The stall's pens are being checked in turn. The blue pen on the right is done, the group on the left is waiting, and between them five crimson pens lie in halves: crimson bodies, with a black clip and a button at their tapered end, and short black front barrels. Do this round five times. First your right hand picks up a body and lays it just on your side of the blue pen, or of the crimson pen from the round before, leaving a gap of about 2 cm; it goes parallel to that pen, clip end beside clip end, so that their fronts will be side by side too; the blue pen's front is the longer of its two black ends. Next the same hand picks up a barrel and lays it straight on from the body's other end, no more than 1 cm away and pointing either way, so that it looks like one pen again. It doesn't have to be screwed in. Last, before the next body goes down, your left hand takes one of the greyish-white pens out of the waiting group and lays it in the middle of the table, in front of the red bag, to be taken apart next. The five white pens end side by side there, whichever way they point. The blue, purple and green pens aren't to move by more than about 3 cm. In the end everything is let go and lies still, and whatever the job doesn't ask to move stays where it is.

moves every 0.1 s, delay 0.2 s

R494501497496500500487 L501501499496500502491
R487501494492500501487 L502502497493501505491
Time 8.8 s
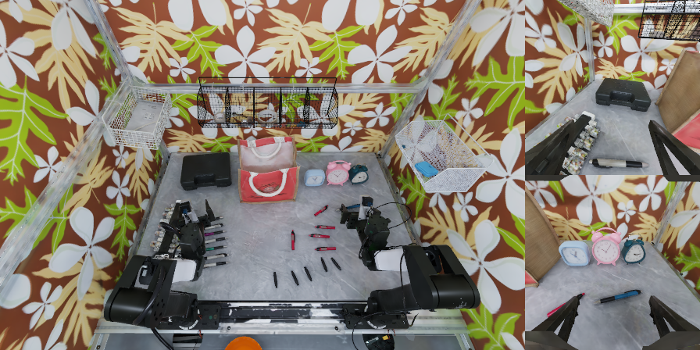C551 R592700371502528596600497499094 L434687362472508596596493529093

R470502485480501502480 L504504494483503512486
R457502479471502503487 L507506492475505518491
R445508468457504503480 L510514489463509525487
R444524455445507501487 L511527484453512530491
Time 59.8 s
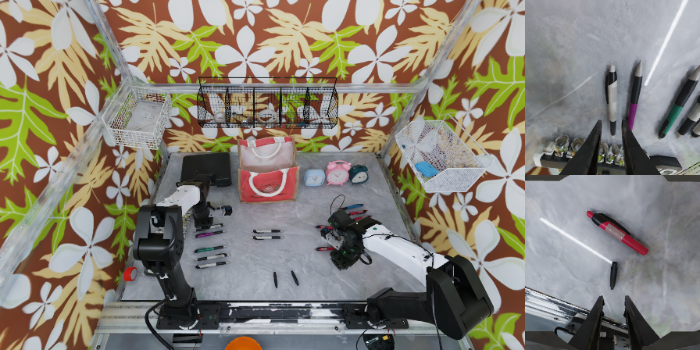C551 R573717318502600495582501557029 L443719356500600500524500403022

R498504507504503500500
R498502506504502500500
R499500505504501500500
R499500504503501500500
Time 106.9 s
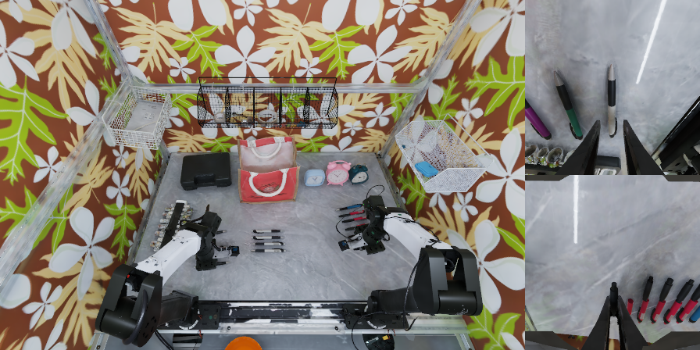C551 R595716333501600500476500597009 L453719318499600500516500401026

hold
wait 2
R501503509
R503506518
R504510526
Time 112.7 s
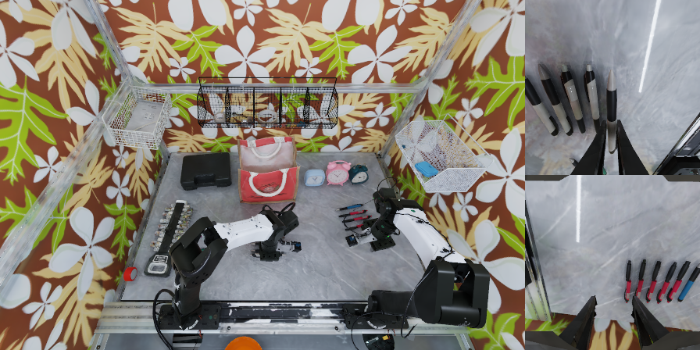C551 R598704332500600500476500597049 L507718326498600500502500400010

L501505501
L502511501
L501515501
L500515500
L500511500
L501507500
L501504501501500499514
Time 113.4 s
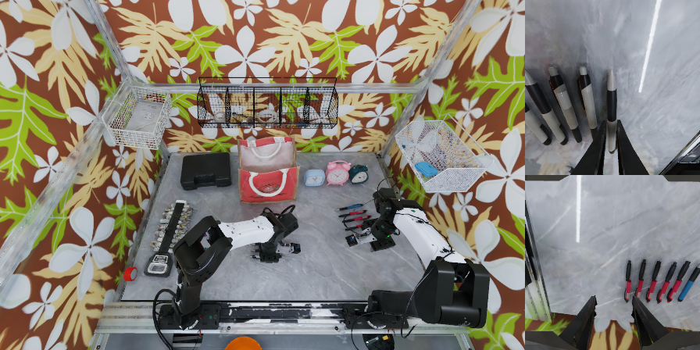C551 R598704332500600500476500597049 L506723325497600499502499400010

L501503501501500499514
L501497501500500499512
L500493501
L500482500
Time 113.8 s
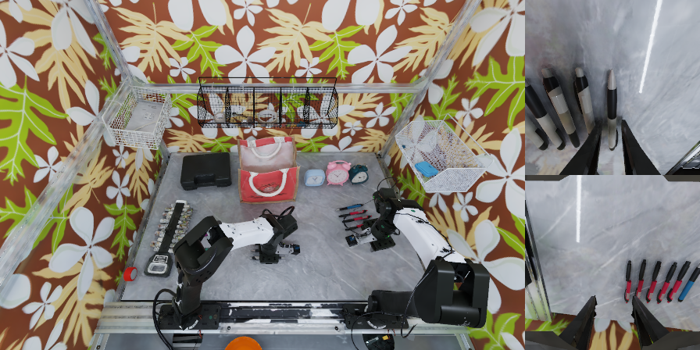C551 R598704332500600500476500597049 L506724325498600500502500400022

L501472501
L497462498
L492455495
L484452489501500498522
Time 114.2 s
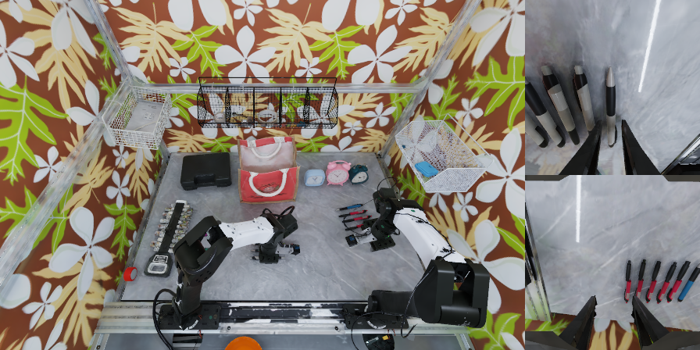C551 R598704332500600500476500597049 L506721325497600499502499400022

L479453485501500499522
L480462485500500500517
L482472487499500501506
L487484490
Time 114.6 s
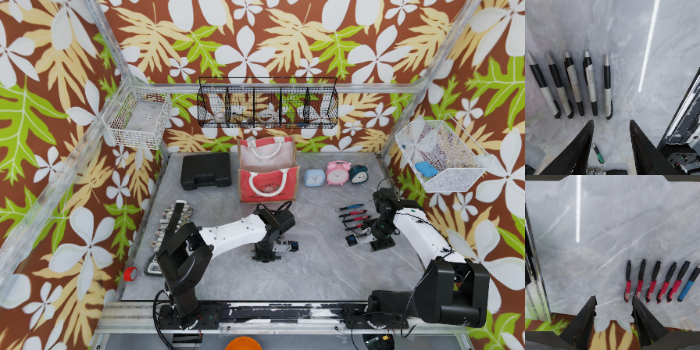C551 R598704332500600500476500597049 L502708322500600501502501400046

L491491493
L495493496
L497493497
L497493498
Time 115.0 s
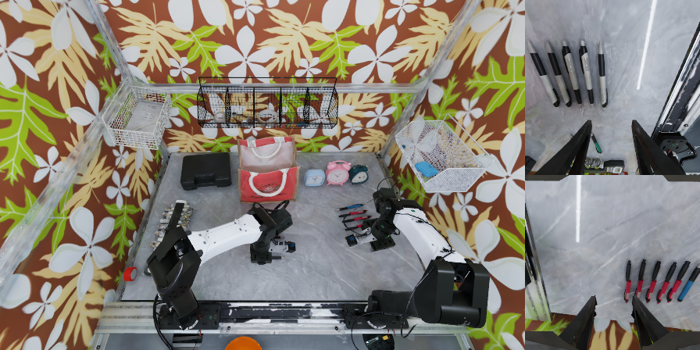C551 R598704332500600500476500597049 L500706320498600499502499400049

L497493498
L498493498
L499495499
L500498500
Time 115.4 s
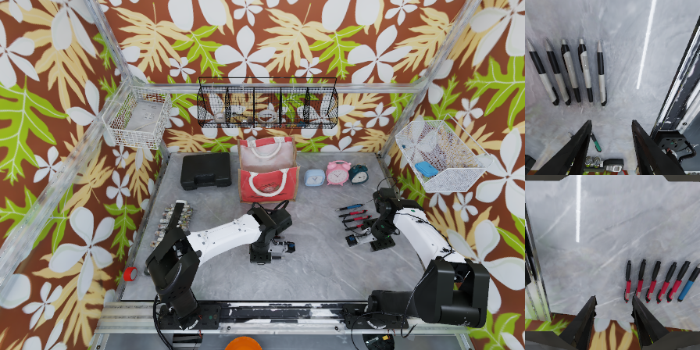C551 R598704332500600500476500597049 L499705320498600500502500400049

L500499500
hold
hold
hold
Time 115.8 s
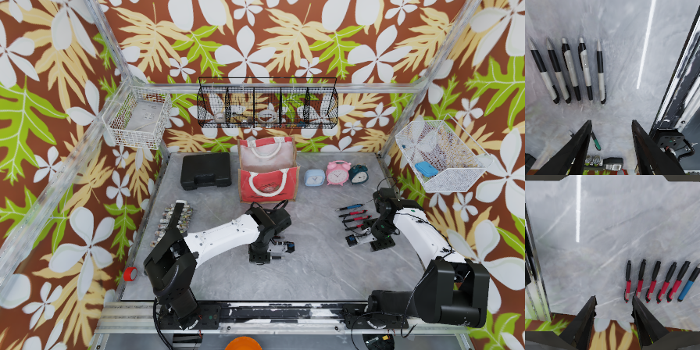C551 R598704332500600500476500597049 L499704319498600499502499400049

hold
hold
hold
hold
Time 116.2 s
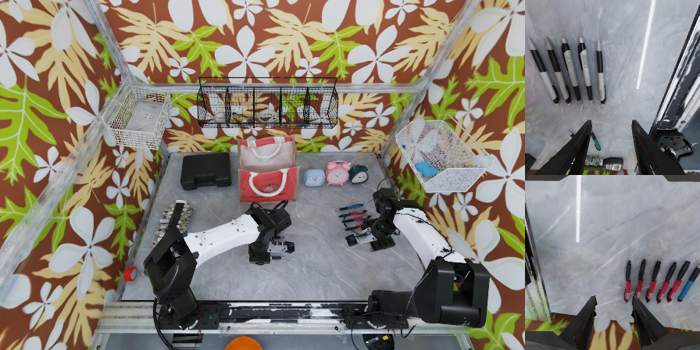C551 R598704332500600500476500597049 L499704319498600499502499400049

hold
hold
hold
hold
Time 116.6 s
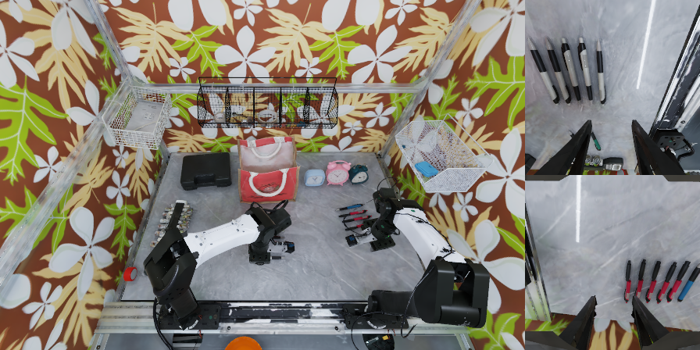C551 R598704332500600500476500597049 L499704319498600499502499400049

hold
hold
hold
hold
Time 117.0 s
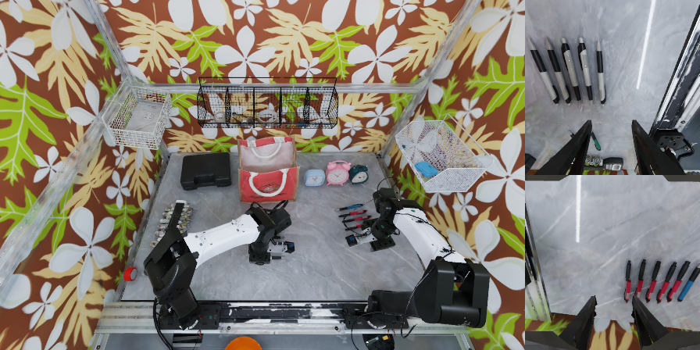C551 R598704332500600500476500597049 L499704319498600499502499400049

done
